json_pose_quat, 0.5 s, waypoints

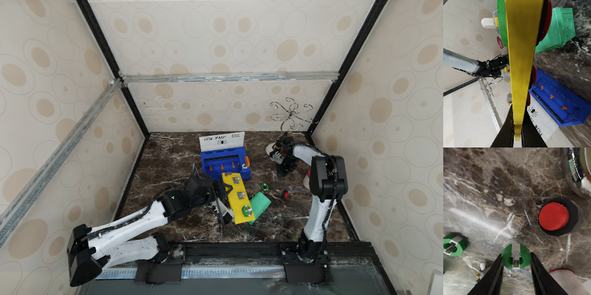R 382 -292 42, 4 2 -100, 53 -85 1, 39. L 192 14 242, 47 -73 -50, 1 57 -82, 8. Camera -135 40 883, 65 1 -76, 0 -100 -1
{"right": {"position": [0.382, -0.292, 0.042], "rotation": [0.003, -0.961, -0.277, -0.023], "gripper": 0.039}, "left": {"position": [0.192, 0.014, 0.242], "rotation": [0.216, -0.110, 0.858, -0.453], "gripper": 0.008}}

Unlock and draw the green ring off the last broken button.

{"right": {"position": [0.372, -0.298, 0.019], "rotation": [-0.007, -0.963, -0.269, 0.005], "gripper": 0.029}, "left": {"gripper": 0.000}}
